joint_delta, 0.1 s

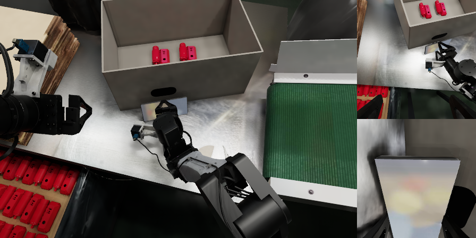R joints 41 127 66 36 21 -81, 460 93 41, 87 29 -40, 38 13 92, 71. L joints 12 75 96 -79 13 7, 290 253 312, 55 -10 -83, -2 -99 11, 94. Camera 102 -1 702, 45 6 -89, 14 -99 0

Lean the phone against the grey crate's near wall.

R495504516508511491489 L505504505463437537501
